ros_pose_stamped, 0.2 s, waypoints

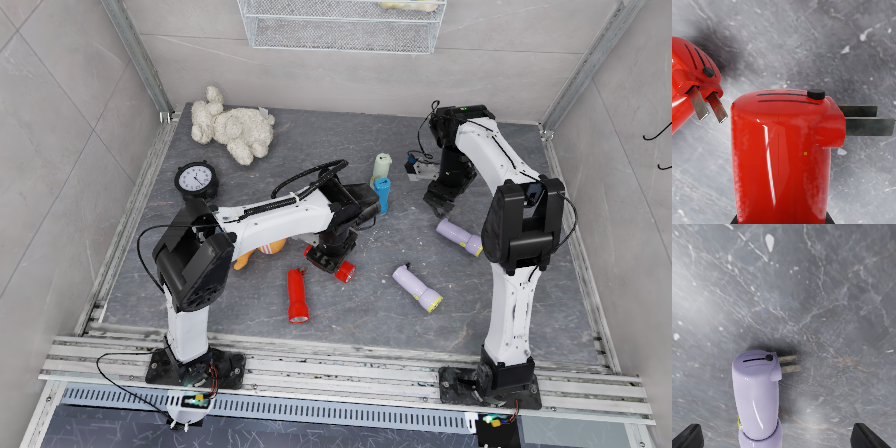R 395 -233 87, -10 -14 -99, 83 -56 0, 78. L 230 34 69, -2 3 -100, 87 -49 -3, 36. Camera -113 8 840, 50 3 -87, 6 -100 1
right_pose: {position: {x: 0.3953, y: -0.2331, z: 0.0865}, orientation: {x: 0.881, y: 0.466, z: -0.075, w: 0.040}}
right_gripper: {position: 0.0781}
left_pose: {position: {x: 0.2302, y: 0.0337, z: 0.0692}, orientation: {x: -0.864, y: -0.502, z: 0.001, w: 0.017}}
left_gripper: {position: 0.0360}

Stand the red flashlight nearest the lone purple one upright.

right_pose: {position: {x: 0.3952, y: -0.2332, z: 0.0865}, orientation: {x: 0.881, y: 0.466, z: -0.075, w: 0.040}}
right_gripper: {position: 0.0792}
left_pose: {position: {x: 0.2316, y: 0.0378, z: 0.0716}, orientation: {x: -0.866, y: -0.500, z: -0.003, w: 0.009}}
left_gripper: {position: 0.0000}
